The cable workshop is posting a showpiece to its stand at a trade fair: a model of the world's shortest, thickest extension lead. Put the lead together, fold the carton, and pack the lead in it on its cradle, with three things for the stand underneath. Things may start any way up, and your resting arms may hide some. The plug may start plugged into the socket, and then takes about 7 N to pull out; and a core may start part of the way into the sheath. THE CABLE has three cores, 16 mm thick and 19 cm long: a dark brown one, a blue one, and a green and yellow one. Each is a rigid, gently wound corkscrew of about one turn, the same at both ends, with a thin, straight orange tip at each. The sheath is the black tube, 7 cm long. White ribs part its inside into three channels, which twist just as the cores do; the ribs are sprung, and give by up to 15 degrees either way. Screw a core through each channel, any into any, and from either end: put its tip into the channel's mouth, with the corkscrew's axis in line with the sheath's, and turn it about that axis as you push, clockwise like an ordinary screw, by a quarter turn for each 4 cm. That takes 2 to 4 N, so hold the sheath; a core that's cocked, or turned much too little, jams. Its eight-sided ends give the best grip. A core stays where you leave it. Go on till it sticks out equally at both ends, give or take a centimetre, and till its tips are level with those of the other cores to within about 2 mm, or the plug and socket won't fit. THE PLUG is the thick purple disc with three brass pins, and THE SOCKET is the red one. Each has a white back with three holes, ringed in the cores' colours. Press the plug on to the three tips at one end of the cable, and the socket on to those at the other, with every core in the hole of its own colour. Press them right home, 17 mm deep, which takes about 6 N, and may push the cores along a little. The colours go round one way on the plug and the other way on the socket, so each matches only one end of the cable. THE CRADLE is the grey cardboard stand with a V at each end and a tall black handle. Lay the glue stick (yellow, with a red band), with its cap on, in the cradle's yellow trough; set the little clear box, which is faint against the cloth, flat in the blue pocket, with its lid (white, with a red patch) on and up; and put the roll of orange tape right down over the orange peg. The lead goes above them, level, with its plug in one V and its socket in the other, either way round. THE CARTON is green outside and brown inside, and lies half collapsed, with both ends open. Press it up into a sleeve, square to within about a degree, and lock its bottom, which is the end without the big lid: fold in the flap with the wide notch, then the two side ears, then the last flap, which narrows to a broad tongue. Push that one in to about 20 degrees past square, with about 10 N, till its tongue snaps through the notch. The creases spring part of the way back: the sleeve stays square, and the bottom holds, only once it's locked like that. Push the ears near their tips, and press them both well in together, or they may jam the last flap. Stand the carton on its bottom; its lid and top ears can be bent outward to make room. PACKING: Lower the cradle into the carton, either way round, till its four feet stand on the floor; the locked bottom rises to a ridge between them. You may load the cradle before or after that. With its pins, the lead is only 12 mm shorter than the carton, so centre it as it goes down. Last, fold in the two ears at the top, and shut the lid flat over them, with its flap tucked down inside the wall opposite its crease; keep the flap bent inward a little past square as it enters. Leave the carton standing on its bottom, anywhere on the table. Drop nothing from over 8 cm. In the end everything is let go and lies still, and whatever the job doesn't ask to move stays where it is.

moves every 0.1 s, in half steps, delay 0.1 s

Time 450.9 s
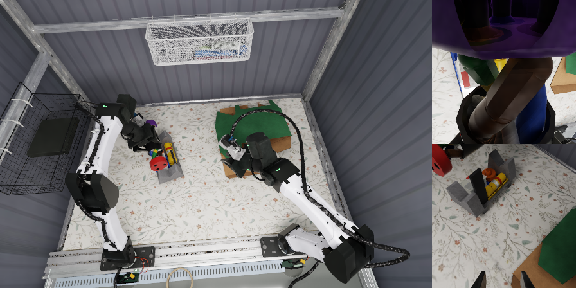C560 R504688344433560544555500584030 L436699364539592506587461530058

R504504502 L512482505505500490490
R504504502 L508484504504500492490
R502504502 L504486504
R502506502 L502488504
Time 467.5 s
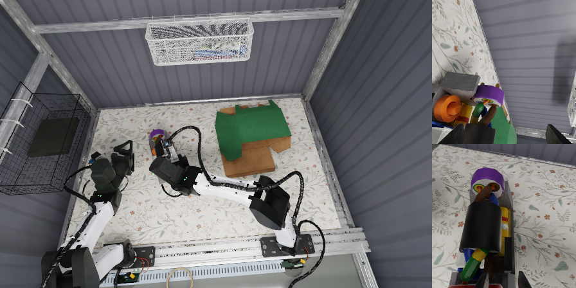C560 R452703352470557577593500536026 L413697364512526596520405523072

R502506500 L494502506
R502504500 L494504504
R502504500 L494504504
R502504500 L494504504
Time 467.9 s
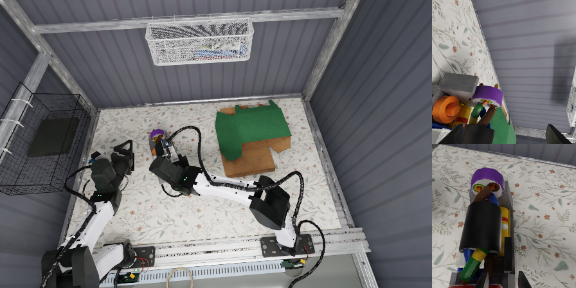C560 R452703352470557577593500536026 L413697364512525596520405523072

R502504500 L494504504
R502504500 L494504504
R502504500 L494504504
R502504500 L494504502
R500504500 L494502502
L496502500
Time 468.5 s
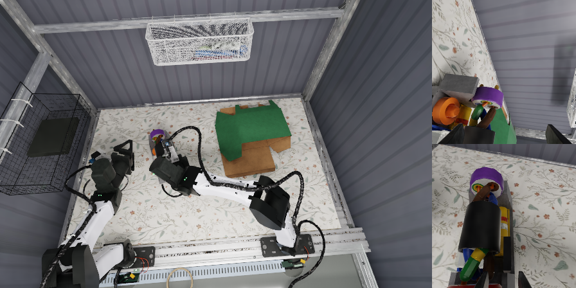C560 R452703352471557577593500536026 L413697364511525596520405523072

hold
hold
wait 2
R495508512
R489518521500498502500
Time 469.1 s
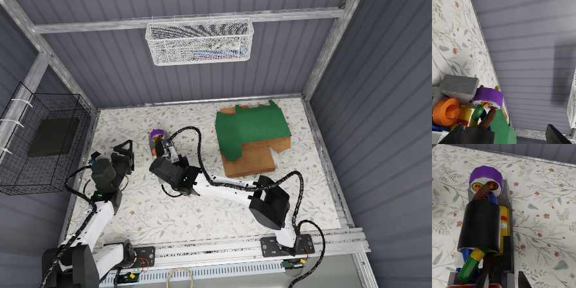C560 R452704353471557577594500535026 L412697364511525596520405522072

R484518535
R478508541502496506500
R474492531503494510500
R467478522505490512500
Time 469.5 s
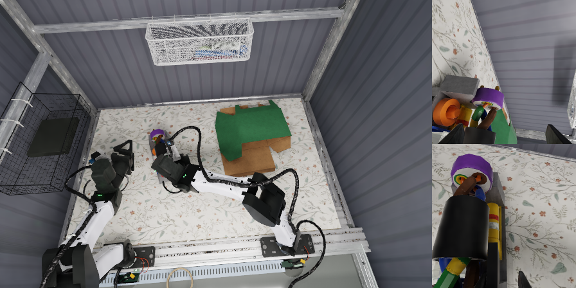C560 R454711358475559577594497533026 L412697364511525596521405522072

R465472520505492514500
R465478520503492512500
R467478516503492512500
R469478512501492510500
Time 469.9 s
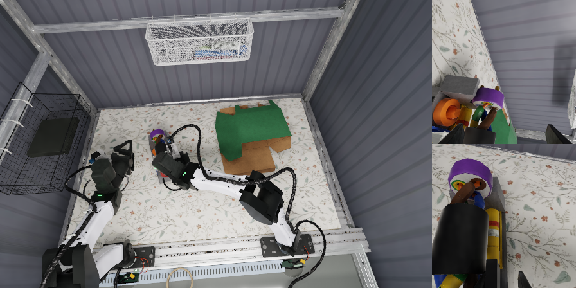C560 R453711361474558577594498533026 L412697364511525596521405522072

R469480510501490510500
R470482508501490510500
R472482505502492508500
R478484499502492506500
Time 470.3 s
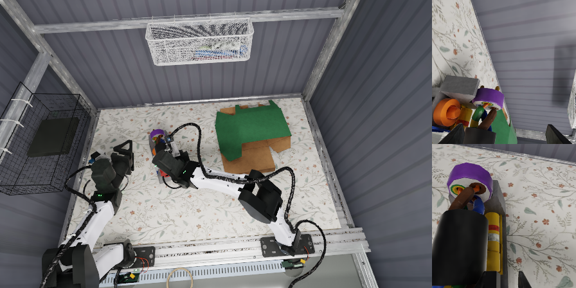C560 R452711362474557577594499533025 L412697364511525596521405522072

R482486495502494504500
R484486493500494504500
R486486493500494504500
R486486493500494504500
R484486493500494504500
R484488493500494504500
R486488493500494504500
R486486493500494504500
R484488493500494504500
R484486493500494504500
R484488493500494504500
R486486493500494504500
R484486493500494504500
R484486493500494504500
R484488493500494504500
R484486493500494504475
R484488493500494504475
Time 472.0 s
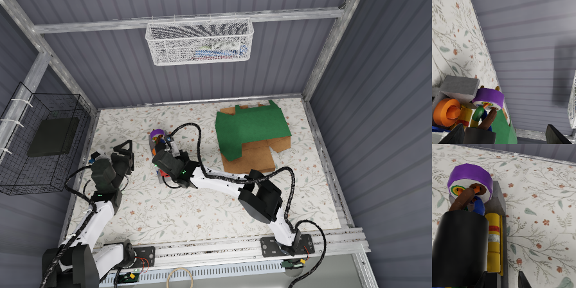C560 R451711362473557577594499534009 L412697364511525596521405522072

R490488495502494502492
R490488497502496502494
R490488497502496502494
R490488497502496502494
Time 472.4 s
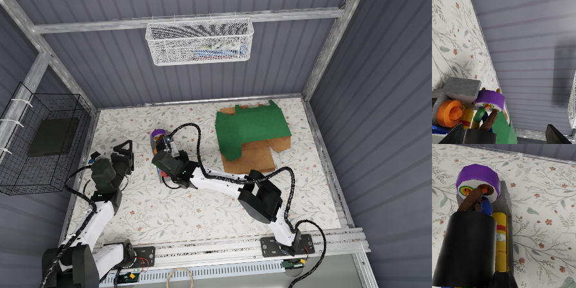C560 R451711362473557577594500534008 L412697364511525596521405522072

R490488497
R490488497
R492488498
R492488498
R492488498
R492488498
R492488498
R492488500
R492488500
R494488500
R492488500
R494488500
R494488500
R492470502504496504494
R490452503506498508494
R490442503506498508494
R490430505507498510494
R490420507509500513494
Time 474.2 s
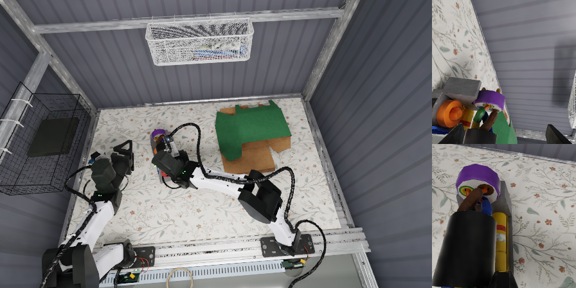C560 R451711361473558577594499534008 L412697364511525596521405522072

R490412507511502517494
R487404509511502519494
R485394511513502523494
R485392511515504525494
